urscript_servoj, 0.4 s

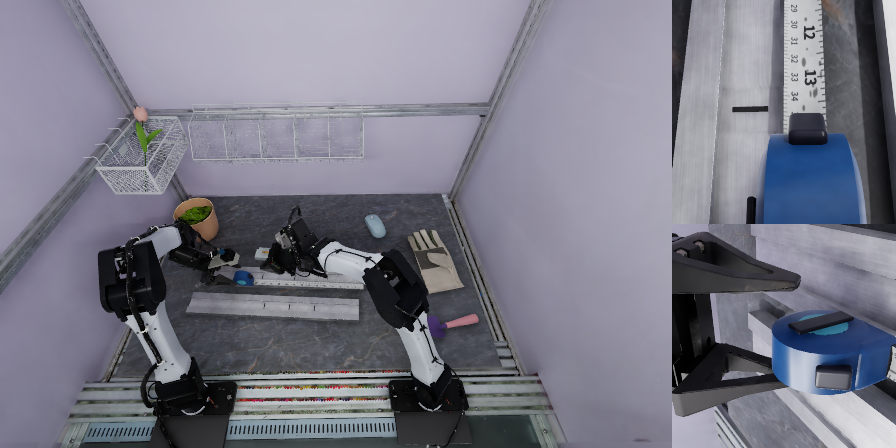R joints 45 121 89 -8 -36 62, 328 157 126, 3 85 -53, -2 -53 -85, 0. L joints 13 116 79 -66 44 113, 339 262 63, -1 -72 -70, -100 5 -4, 60. Camera -123 -58 877, 63 -1 -77, -1 -100 0
servoj([0.7784, 2.1172, 1.5523, -0.1474, -0.6267, 1.0900]) # right
rq_move(255) # right
servoj([0.2272, 2.0297, 1.3754, -1.1517, 0.7629, 1.9779]) # left
rq_move(91) # left

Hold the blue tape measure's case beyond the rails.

servoj([0.7784, 2.1153, 1.5487, -0.1495, -0.6277, 1.0891]) # right
servoj([0.2152, 2.0563, 1.3513, -1.1246, 0.7699, 1.9642]) # left
rq_move(255) # left
